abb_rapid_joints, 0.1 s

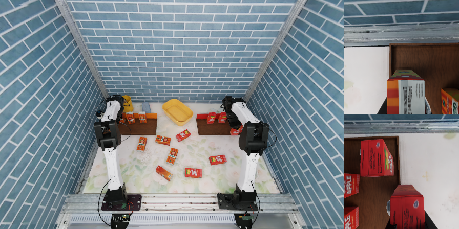R joints 1 127 112 -77 30 89, 425 -389 117, -3 -50 -87, -100 -1 4, 28. L joints 9 140 128 -76 -29 -81, 459 463 83, -6 49 -87, 100 1 -6, 29. Camera -116 51 890, 64 -1 -77, 0 -100 1
T_ROB_R: MoveAbsJ [0.9,127.1,112.4,-77.0,30.3,89.2], vmax, fine, tool0;
T_ROB_R: g_MoveTo 27.6;
T_ROB_L: MoveAbsJ [9.2,140.3,127.6,-76.2,-29.3,-80.5], vmax, fine, tool0;
T_ROB_L: g_MoveTo 28.6;

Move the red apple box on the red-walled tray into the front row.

T_ROB_R: MoveAbsJ [1.1,131.0,118.4,-78.7,30.4,88.0], vmax, fine, tool0;
T_ROB_R: g_MoveTo 23.0;
T_ROB_L: g_MoveTo 23.9;
